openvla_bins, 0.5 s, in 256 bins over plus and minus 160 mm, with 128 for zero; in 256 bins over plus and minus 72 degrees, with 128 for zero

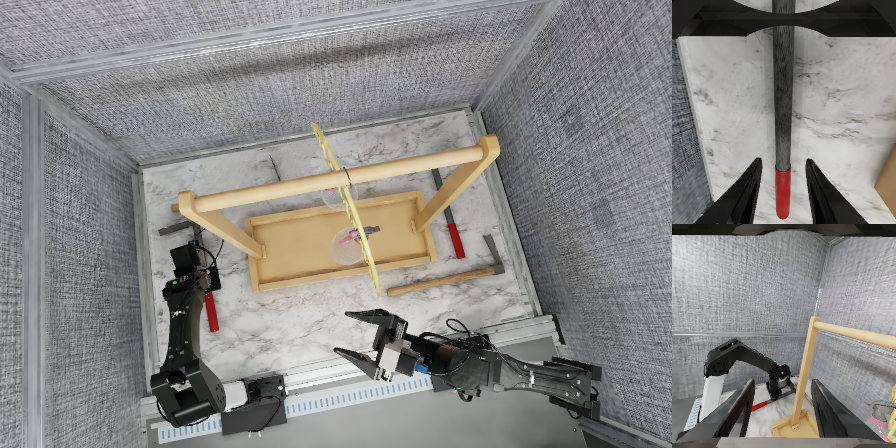R 17 184 633, -94 -31 -15, 30 -95 8, 59. L -386 163 1098, -21 8 97, 96 -19 22, 47. Camera 1168, 0 -23 -97

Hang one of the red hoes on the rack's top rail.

128 128 128 128 128 128 166 120 128 157 130 128 129 91
